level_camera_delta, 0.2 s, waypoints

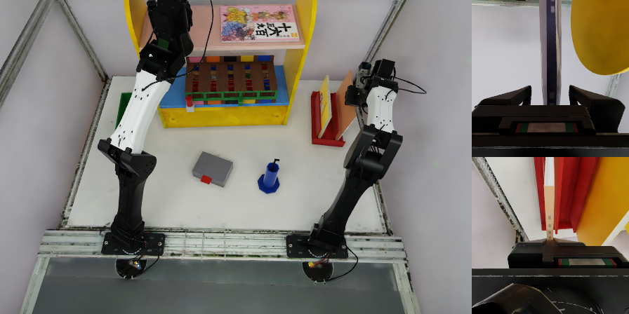R 444 804 704, 0 82 57, -99 -8 12, 5. L -182 434 718, -33 -5 94, -94 1 -33, 50. Camera 969, 1 87 49, 100 -1 0

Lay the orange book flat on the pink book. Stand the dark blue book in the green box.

R500500500500500500495 L503505502498501501460
